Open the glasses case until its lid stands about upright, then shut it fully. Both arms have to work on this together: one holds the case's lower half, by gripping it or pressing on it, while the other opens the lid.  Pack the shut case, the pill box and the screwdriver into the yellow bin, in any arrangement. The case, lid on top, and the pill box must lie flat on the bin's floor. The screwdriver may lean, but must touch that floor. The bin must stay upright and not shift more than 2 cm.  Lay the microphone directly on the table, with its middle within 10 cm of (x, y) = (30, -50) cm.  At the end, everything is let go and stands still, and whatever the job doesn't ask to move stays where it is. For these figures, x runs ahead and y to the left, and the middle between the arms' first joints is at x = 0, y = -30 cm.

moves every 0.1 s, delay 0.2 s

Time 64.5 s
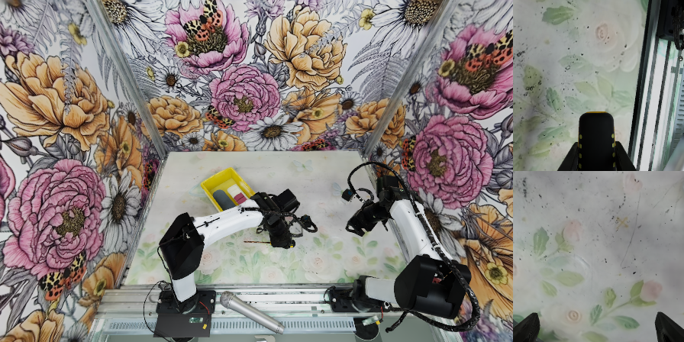C550 R594692346479595522573500568093 L526694327537592485518477404026

L449490558497454513500
L449495558498454512500
L449498558498453511500
L449498559500453509500
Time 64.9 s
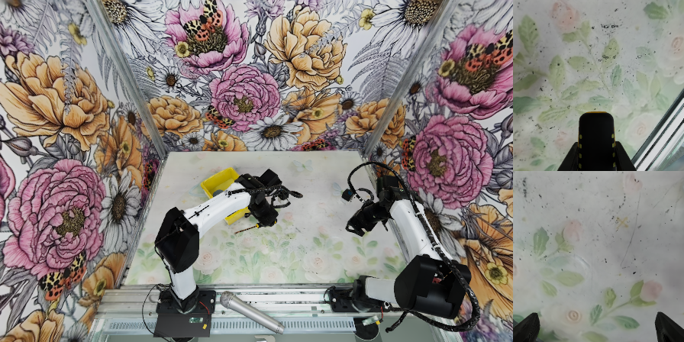C550 R594692346479595522573500568093 L512691347530595499561480424026

L450497560501452508500
L450497561503452506500
L450498561504451505500
L450499561505452503500
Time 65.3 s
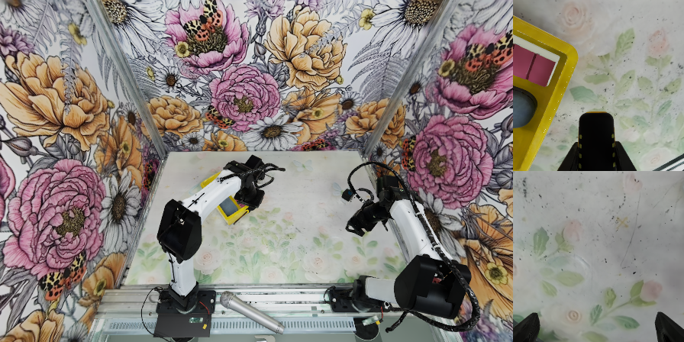C550 R594692346479595522573500568093 L497692367520597511591486461026

L451498563508451502500
L452497565510452500500
L452496566512452499500
L456495561512456497500
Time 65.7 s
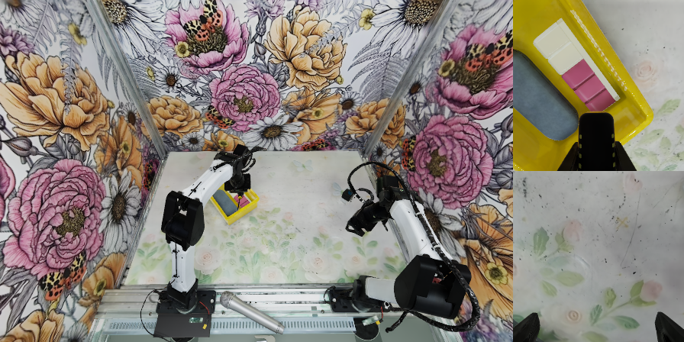C550 R594692346479595522573500568093 L483695385509597521599489507026

L459495555512459497500
L469493540510469498500
L477492529509477498500
L486490517506486499500
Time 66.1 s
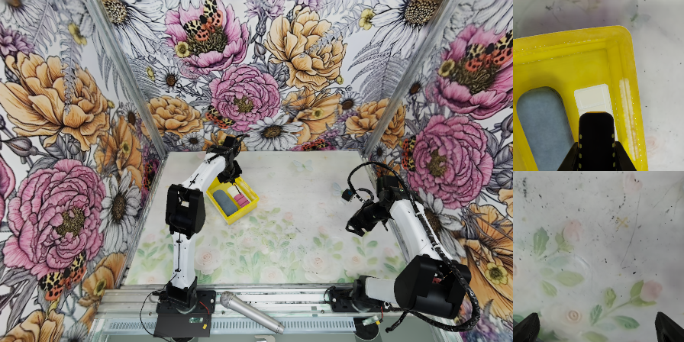C550 R594692346479595522573500568093 L470697403501595531587484546026

L491489511505492500500
L493490508504495501500
L493491506503497502500
L493492505503497502500
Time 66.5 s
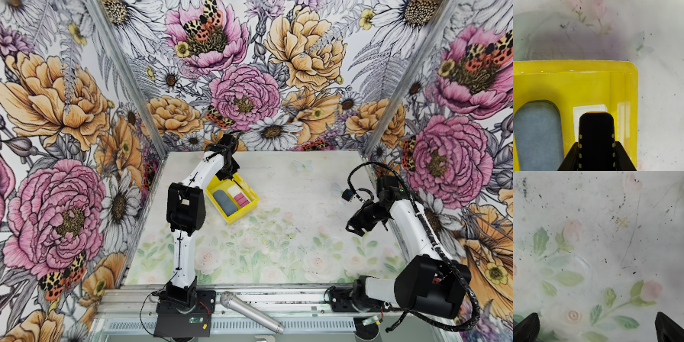C550 R594692346479595522573500568093 L468697407498594535580480557026

L493492505503498502500
L494493504502498502500
L495494503
L497495502
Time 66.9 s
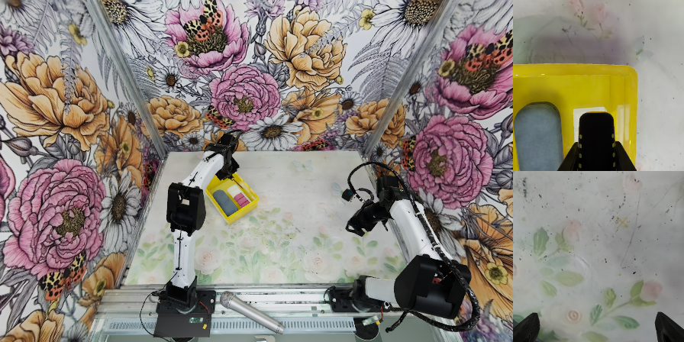C550 R594692346479595522573500568093 L467696408497593536579480558026

L498500499
L499502498
L500502498
L500502498
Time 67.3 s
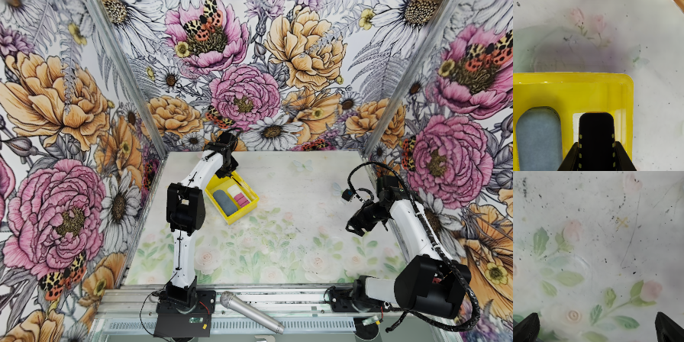C550 R594692346479595522573500568093 L466694409496592538579480558026

L500501498
hold
hold
hold
hold
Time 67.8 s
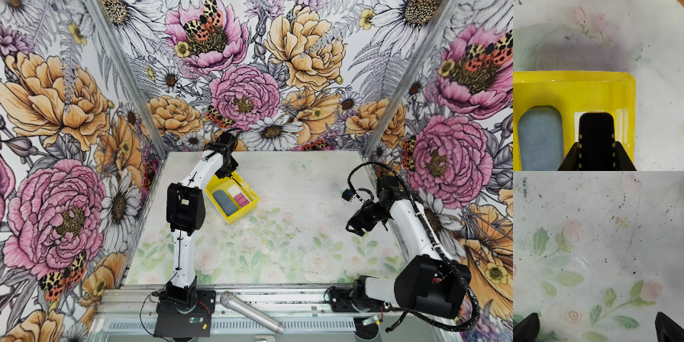C550 R594692346479595522573500568093 L466694409495593537579481558026

hold
L501502501
L500504501
L500512503
L500521504
L500534505
L500546505
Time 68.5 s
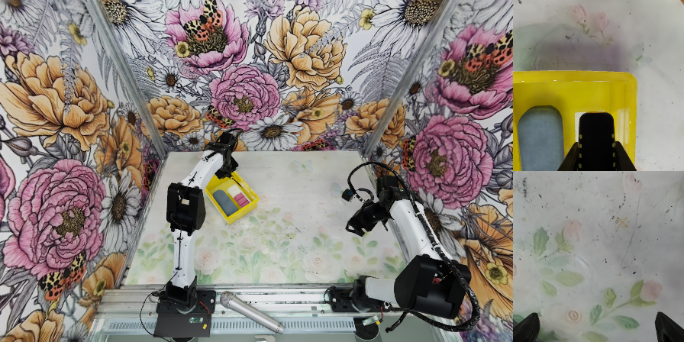C550 R594692346479595522573500568093 L466695409495593537579481558026

L500549505
L501547506
L501538507503500499500
L502531507504500498500
